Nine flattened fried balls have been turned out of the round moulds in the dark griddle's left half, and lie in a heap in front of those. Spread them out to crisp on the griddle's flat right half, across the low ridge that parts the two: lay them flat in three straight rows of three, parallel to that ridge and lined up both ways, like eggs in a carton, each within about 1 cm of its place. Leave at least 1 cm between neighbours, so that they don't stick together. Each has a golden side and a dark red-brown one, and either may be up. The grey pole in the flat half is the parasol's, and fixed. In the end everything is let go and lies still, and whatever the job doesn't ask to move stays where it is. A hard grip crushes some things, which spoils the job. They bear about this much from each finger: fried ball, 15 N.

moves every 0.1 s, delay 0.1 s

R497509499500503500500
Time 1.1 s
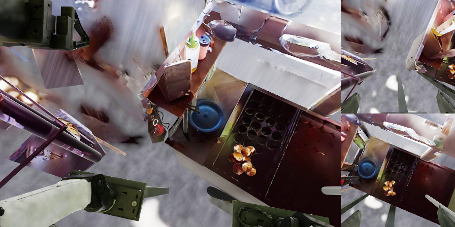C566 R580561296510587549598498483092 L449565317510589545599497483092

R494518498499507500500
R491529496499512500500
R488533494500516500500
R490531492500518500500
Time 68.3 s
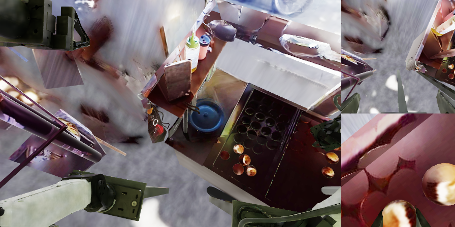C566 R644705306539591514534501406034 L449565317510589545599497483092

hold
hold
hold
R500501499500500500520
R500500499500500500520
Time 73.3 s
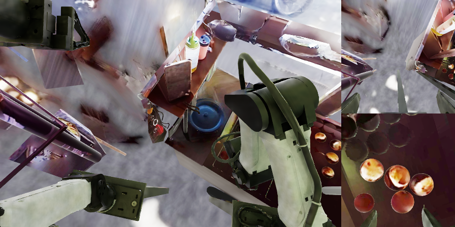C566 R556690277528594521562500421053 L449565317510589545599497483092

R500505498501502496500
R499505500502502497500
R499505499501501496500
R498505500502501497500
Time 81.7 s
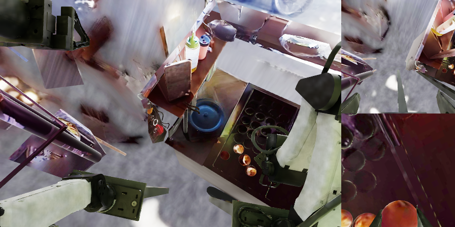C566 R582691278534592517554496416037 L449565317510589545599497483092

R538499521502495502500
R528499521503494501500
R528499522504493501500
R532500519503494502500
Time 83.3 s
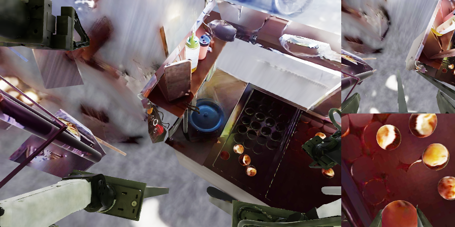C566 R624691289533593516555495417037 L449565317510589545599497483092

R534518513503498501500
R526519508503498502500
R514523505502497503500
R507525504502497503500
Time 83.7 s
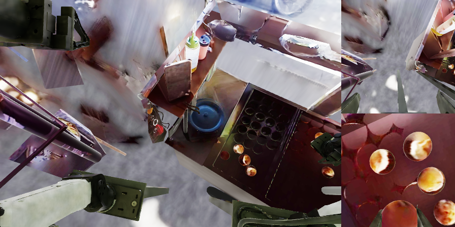C566 R634694292534592517555495417037 L449565317510589545599497483092

R504525503502497503500
R502523502502498503500
R504519503503499502500
R505516504503499501500
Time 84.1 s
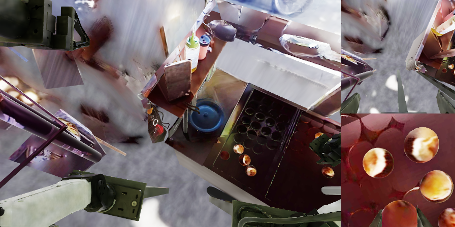C566 R635699292532593517556495418037 L449565317510589545599497483092

R505516504503499501500
R505516504503499501500
R504517504503499501500
R504515504503499501500
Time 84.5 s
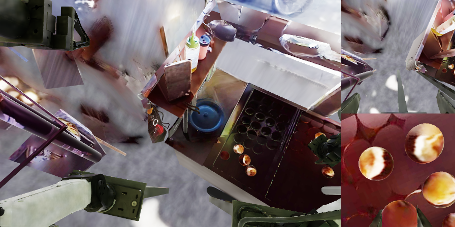C566 R635702292532593516556495418037 L449565317510589545599497483092

R504513503503499501500
R504510504504499501500
R504509504504499500500
R504509504503499501500
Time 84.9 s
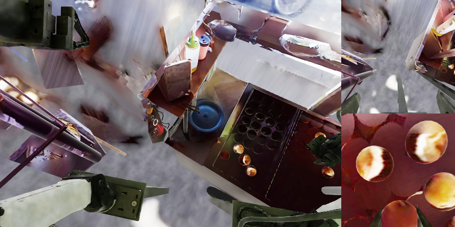C566 R635703292532593516556495418037 L449565317510589545599497483092

R502510502503499501500
R500508501
R500504501
R501501502
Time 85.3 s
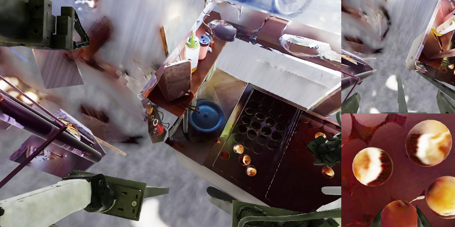C566 R635705292531593518557497418037 L449565317510589545599497483092

R501500502
hold
hold
hold
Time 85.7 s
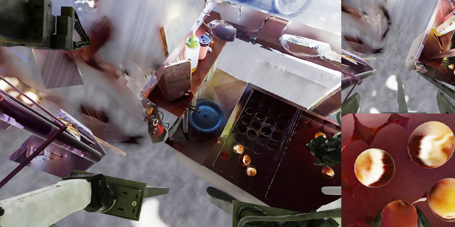C566 R635705293531593520557498418037 L449565317510589545599497483092

R501500500500500500520
R500500500500500500520
R500500500500500500510
hold
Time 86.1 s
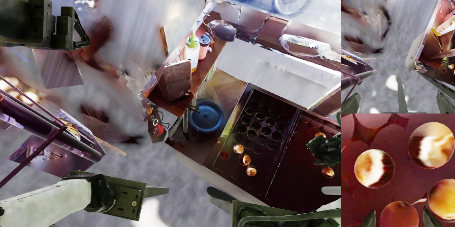C566 R636705293531593520557498418055 L449565317510589545599497483092

R505489503501500499500
R510477507502500497500
R509467507502500497500
R508458507502500497500
R498449505502498497500
R487447503501496498500
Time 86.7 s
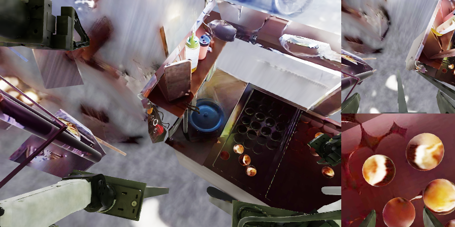C566 R637699293532592521557498418056 L449565317510589545599497483092

R471458500501491499500
R463469501501488499500
R455479502501485499500
R468484504501488499500
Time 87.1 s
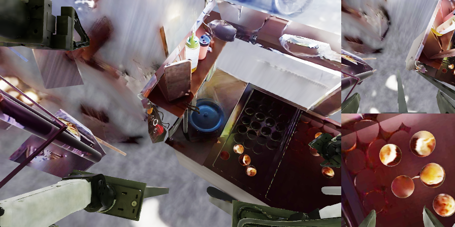C566 R628689291531592523562498422056 L449565317510589545599497483092

R471485505501488498500
R469485506502487498500
R459486505502484498500
R469488505502488499500
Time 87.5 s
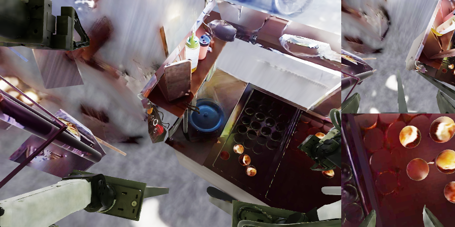C566 R617687290528592526571498430056 L449565317510589545599497483092

R468490503501488499500
R465489503502487498500
R458489504502484498500
R467491501500488500500
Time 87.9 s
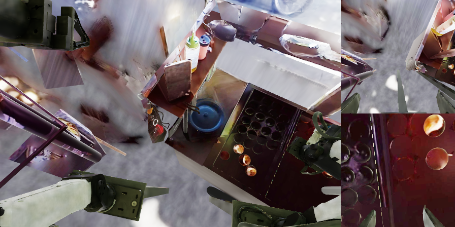C566 R606686290525592531580498440056 L449565317510589545599497483092

R468492500500489500500
R466493501502488499500
R456495498501486500500
R463498495499489501500
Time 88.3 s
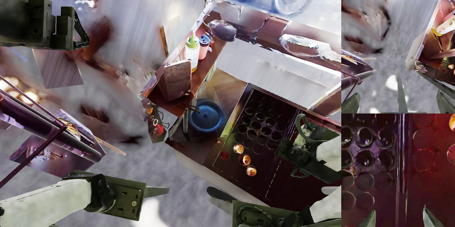C566 R595685290522591535587498451056 L449565317510589545599497483092

R461502490497489502500
R458503488497489502500
R451504485497487502500
R462504485496491502500
